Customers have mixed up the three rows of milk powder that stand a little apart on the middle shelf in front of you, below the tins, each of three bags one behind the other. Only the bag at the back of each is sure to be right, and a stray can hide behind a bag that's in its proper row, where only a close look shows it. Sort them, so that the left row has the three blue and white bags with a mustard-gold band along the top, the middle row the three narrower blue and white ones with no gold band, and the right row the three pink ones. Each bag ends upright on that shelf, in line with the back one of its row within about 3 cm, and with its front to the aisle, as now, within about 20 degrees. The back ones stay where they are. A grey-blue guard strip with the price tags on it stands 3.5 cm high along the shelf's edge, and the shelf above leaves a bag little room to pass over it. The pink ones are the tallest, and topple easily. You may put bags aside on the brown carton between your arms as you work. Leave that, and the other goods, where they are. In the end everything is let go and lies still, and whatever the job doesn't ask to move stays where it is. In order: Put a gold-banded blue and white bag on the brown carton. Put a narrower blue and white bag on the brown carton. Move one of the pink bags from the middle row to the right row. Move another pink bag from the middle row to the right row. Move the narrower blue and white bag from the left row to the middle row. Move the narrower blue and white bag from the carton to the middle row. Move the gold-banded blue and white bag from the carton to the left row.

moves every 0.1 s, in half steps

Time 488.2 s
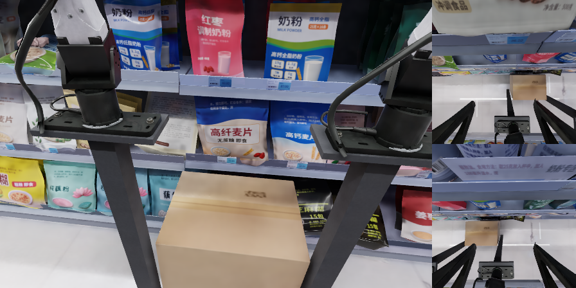C534 R592481402507586550599500486092 L446483418504588547599502487092

R496510502506498502495 L518510499506500498495
R494520502512496501495 L536520498512500495495
R486534507520492503500 L572534495520502493500
R482540505526488503500 L596536490528502489500
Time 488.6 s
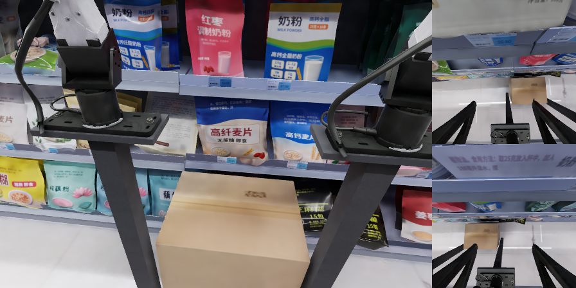C534 R592487404507583555599501487088 L455489420508584553598502483088

R476550507530484505500 L612546487529502485500
R474560509532480505500 L614556487529500483500
R472564509532476505500 L614564489527502485500
R470566507532472505500 L610568489527504485500
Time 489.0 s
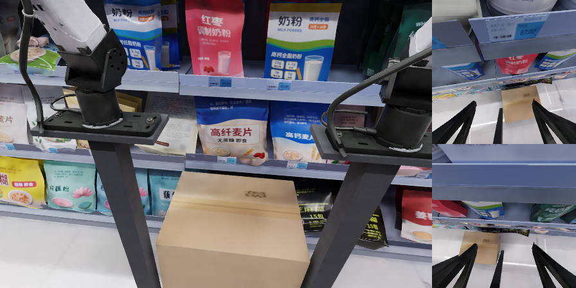C534 R590499407502572569600503494088 L478499420521572566596497472088

R468566507532470505500 L608578493524506489500
R466566507532468505500 L608590493520506493500
R464566510534466505500 L608588493522508493500
R464566508534466505500 L606588495524508493500
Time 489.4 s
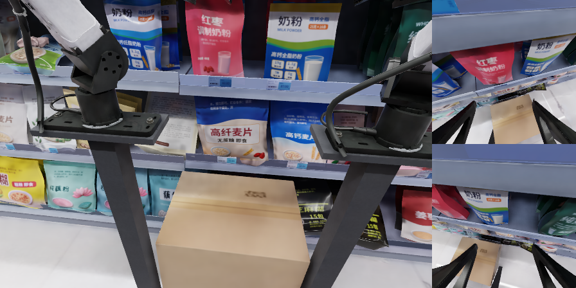C534 R588512409492558581600503507088 L501513419535558574592495461088

R464578508530466511500 L602586494524510493500
R464586508527466513500 L602584494524512495500
R464584506525466517500 L602584494524514495500
R464580504525468517500 L604584493524516495500
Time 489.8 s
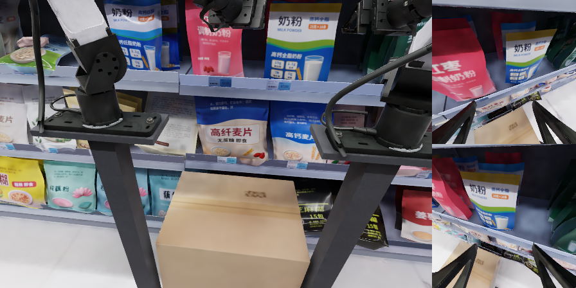C534 R586526412480543588598504521088 L522525419548540578587492451088

R464566502525470517500 L602574496522516495500
R464562500523470517500 L602564500522516495500
R468552503519474517500 L588554502520514497500
R472548507513476517500 L580546508518514497500
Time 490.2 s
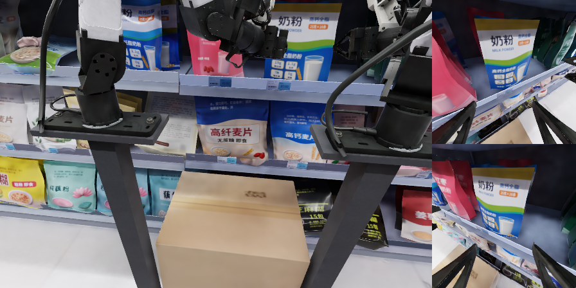C534 R583535415467527591594501534088 L537537418556529577582494443088

R481530521507482516500 L559518527514510497500
R487516533501488512500 L542502542510506498500
R495496528502494508500 L529486533506504498500
R499482526506496502500 L521480527506504496500
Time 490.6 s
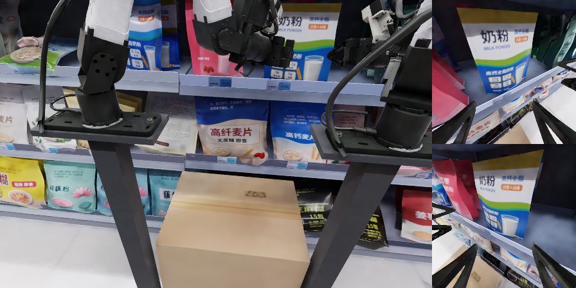C534 R582540417462526589592507537088 L542541422558527577580496441088

R501482518506496500500 L517482515506504496500
R499484516506496500500 L515486513
R501484514506496500500 L513484513
R499486514 L513486513
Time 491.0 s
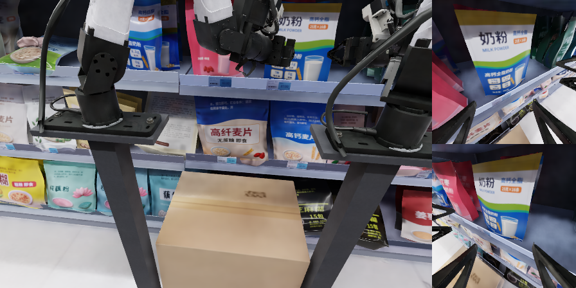C534 R582540418462525589592507538088 L543540422559526576580496440088

R498488510 L511486512
R498492506 L506492506
R498496502 L502496502
hold
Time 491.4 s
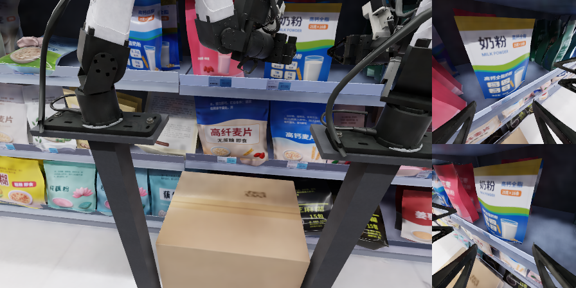C534 R582538419461523589592507539088 L544539423560524576579496439088

hold
hold
hold
R501506522 L501506522500498500500
R502514542 L504514542
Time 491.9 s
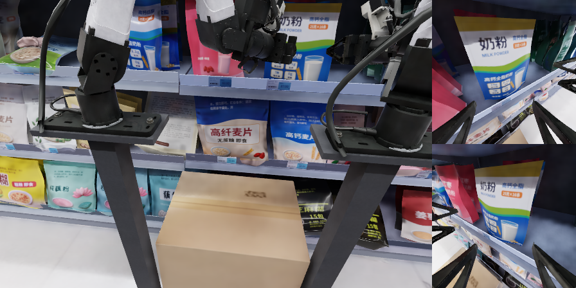C534 R582538421459522589591506541088 L544539425559524577580496440088

R505526570 L505524570498496502500
R510536588496504500500 L506532584
R514540597496504500500 L510538588
R516540597496506500500 L510546584496502506500
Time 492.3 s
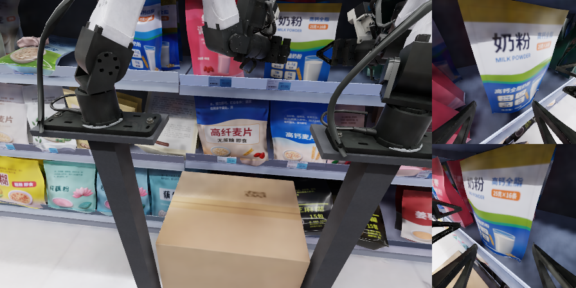C534 R581544436456522587590506544088 L544544441556524579582496443088

R503526574496500500500 L525534557496510504500
R490516554496494500500 L536516534498516502500
R486506537496492498500 L543500518500520498500
R485506531498492498500 L541498512500520500500
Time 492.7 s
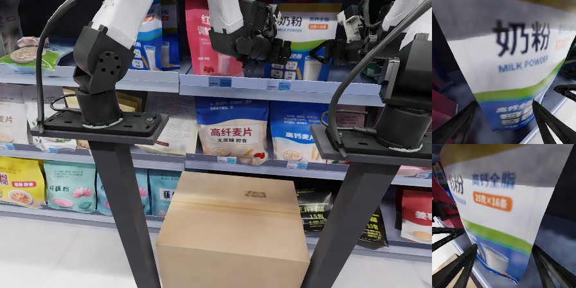C534 R580545446452522585588507548088 L549546449561524576579495439088

R491506514 L526506503498514502500
R496510504 L514508497498508502500
R498512498 L506510494
R500512498 L504512496
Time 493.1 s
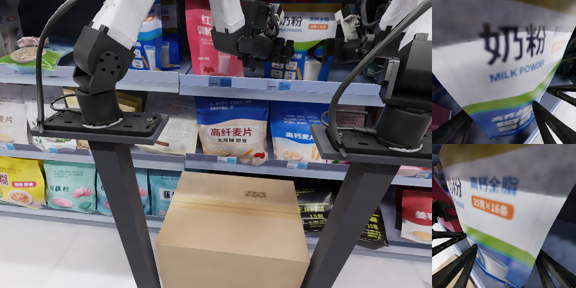C534 R579545447451522584587506549088 L551546449564524573576495435088

R500510498 L502510496
R500510498 L502508496
R500508498 L502506496
R500504498 L502504498
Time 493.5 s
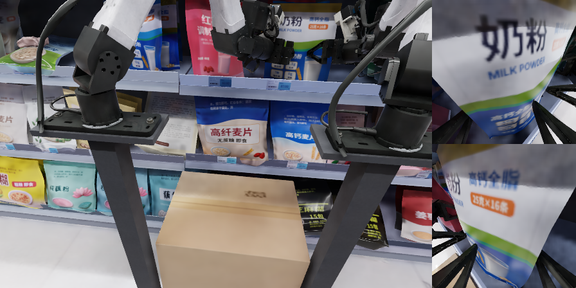C534 R579546447451523584587507549088 L551546449564525573576495435088

L502504498
hold
hold
hold
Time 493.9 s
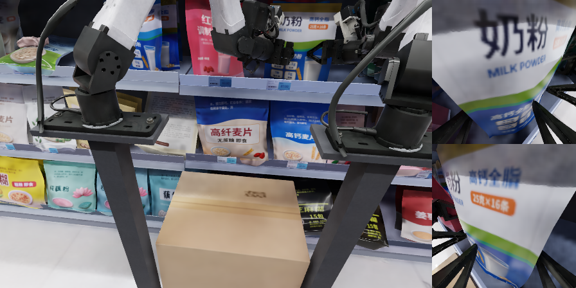C534 R579546447451523584587506549088 L551547449564525573576495435088

hold
R486502499498498502495 L516494489502506498495
R472502495498494502495 L531490479502510498495
R462502494498490502490 L541488472502512496490
R460502492498490502490 L549484466502514496490
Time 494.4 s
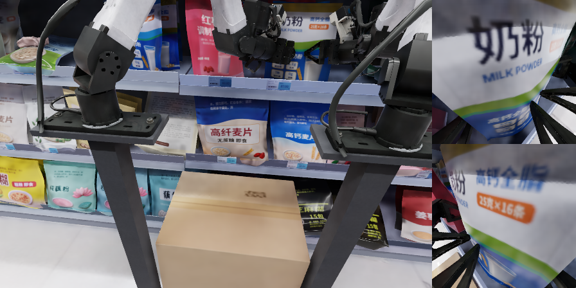C534 R575546447449523583586506551079 L553546449565524572575495434078

R470502489498492504490 L541488468502512496490
R472502491498492504490 L541488468502512496490
R472502489498492504490 L541488468502514496490
R472502489498492504490 L541488466502514496490
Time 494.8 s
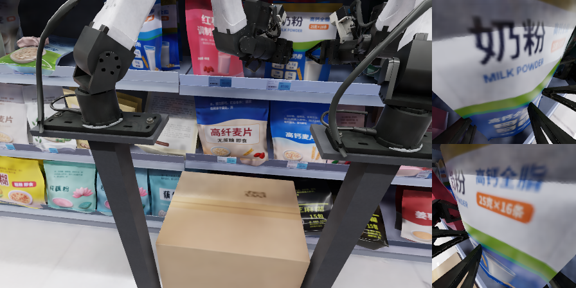C534 R576546447449523583586506551071 L553546449564524573576495435071

R470502489498492504490 L541488466502514496490
R470502489498492504491 L541488466502514496491
R470502489498492504492 L541488466502514496495
R470502489498492504495 L541488466502514496495
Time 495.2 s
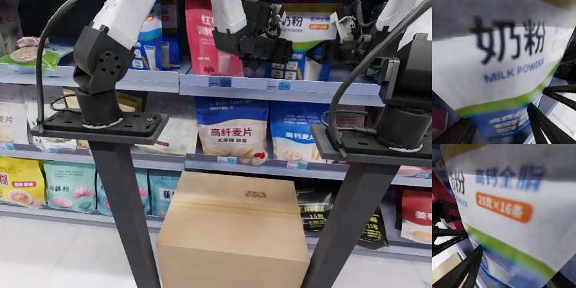C534 R576546447449523583586506551069 L553546449564524573576495435069

R460470494502490504505 L552426464509516488495
R448438496506486504500 L564362463517520479505
R447432484500490506500 L561340467519520477500
R447430474496494508500 L555318474521520477500
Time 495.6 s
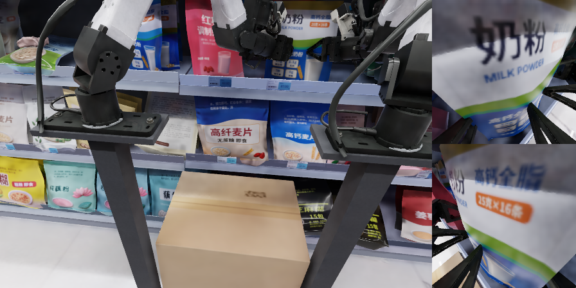C534 R576543447450525583586507550069 L553543449565526571575494434069

R447440476500494506500 L555330476523520477500
R445462480500490508500 L553350476523516477500
R443480484498486508500 L551370476521514477500
R443486482496486508500 L551376474521512477500
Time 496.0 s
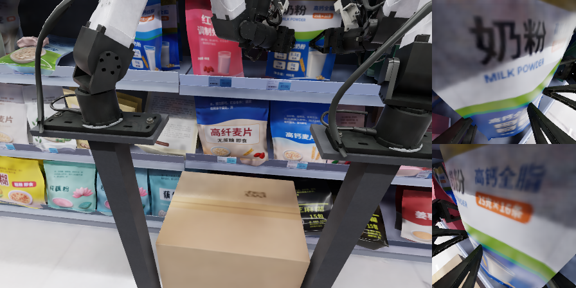C534 R577539446452525584588506548069 L553539449567525570573495432069

R443486484498486508500 L551376474521512477500
R443484484498486508500 L551376474521512477500
R443484484498486508500 L551376474521512477500
R443484484498486508500 L551376474521512477500
R443470470500484508500 L544378456519510479500
R442456458502482510500 L535380438515508483500
